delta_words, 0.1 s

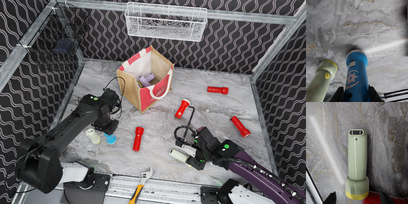R 187 795 207, -29 94 16, 48 0 88, 57. L -188 767 317, 0 100 2, 92 0 -39, 32. Camera 884, 2 85 53, 100 -2 0

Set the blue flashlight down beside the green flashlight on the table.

R right 0 cw 1 open 1 L down 3 near 1 close 21
